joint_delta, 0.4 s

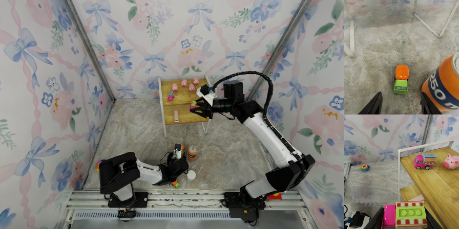R joints 24 89 97 -38 -45 -25, 332 -28 370, 27 89 -36, 96 -27 3, 47. L joints -69 91 27 27 -44 -32, 234 30 66, 85 -28 -44, -27 -96 8, 49. Camera -126 75 878, 63 0 -78, 0 -100 0

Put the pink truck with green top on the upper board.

R509689768416517518455
